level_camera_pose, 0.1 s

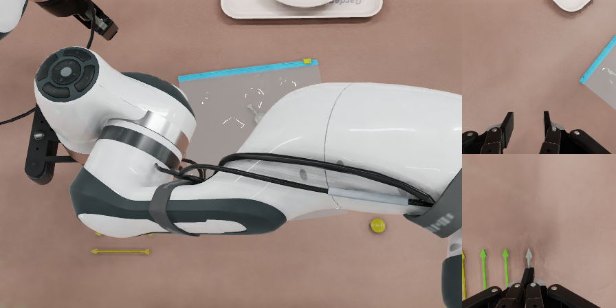R -212 839 277, -8 100 1, 2 -1 100, 2. L -232 740 505, 17 97 19, 73 0 -68, 40. Camera 865, -2 94 35, 100 2 0
R447710319492600501502499600002 L442685376517597519573500432040

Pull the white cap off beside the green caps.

R447712318494600502501498600000 L442685377518597519573500432039
